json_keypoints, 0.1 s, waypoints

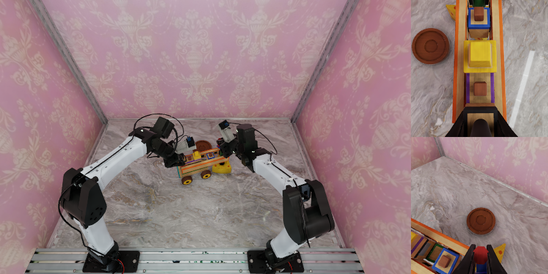R 433 -113 186, 67 55 -50, 64 -77 1, 14. L 351 54 158, 16 -47 -87, -95 -32 0, 31. Camera -114 -57 872, 64 1 -77, 0 -100 -1
{"right": {"points": [353.0, -179.6, 246.0, 422.2, -100.1, 186.2, 444.2, -126.4, 186.4]}, "left": {"points": [331.8, 110.6, 262.5, 326.6, 46.2, 158.2, 375.0, 62.5, 158.3]}}

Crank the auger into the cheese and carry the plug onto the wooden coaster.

{"right": {"points": [357.3, -184.2, 249.2, 432.5, -112.3, 188.6, 444.8, -128.0, 188.5]}, "left": {"points": [330.2, 113.5, 258.4, 326.6, 51.2, 153.5, 369.0, 65.4, 153.2]}}
